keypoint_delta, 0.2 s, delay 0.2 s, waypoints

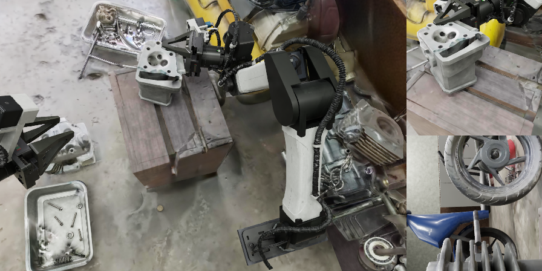R -9 614 449, -99 6 8, 5 100 -1, 55. L -176 468 173, 65 36 67, 72 -2 -70, 33. Camera 1022, 13 93 35, 99 -13 0

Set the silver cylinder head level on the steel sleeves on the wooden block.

R509512497503541507499460510 L500500500504500496498500503
